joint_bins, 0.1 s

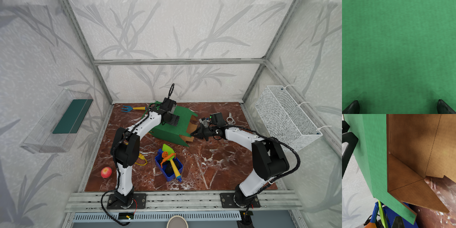R joints 17 96 58 -14 -47 46, 340 -70 124, 18 82 -54, -12 -52 -84, 0. L joints -29 112 93 -35 -2 -2, 453 63 139, 52 -25 -82, -43 -90 0, 83. Camera -133 63 882, 65 0 -76, -1 -100 -1

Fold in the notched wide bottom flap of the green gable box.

128 128 128 129 128 128 0 128 128 128 128 128 128 231
